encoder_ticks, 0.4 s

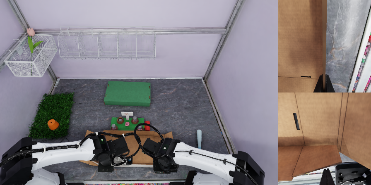R joints 59 68 40 -66 1 62, 79 -176 47, -2 -5 -100, -6 -100 5, 0. L joints -66 86 53 -56 -4 26, 108 88 46, 7 2 -100, -100 3 -6, 2. Camera -128 -54 864, 65 -1 -76, -1 -100 0
2722,2816,2501,1301,2061,2753,0,1297,3021,2648,1407,1997,2338,2

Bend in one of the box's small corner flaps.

2564,2903,2565,1349,2054,2582,0,1304,3050,2614,1470,2009,2334,0
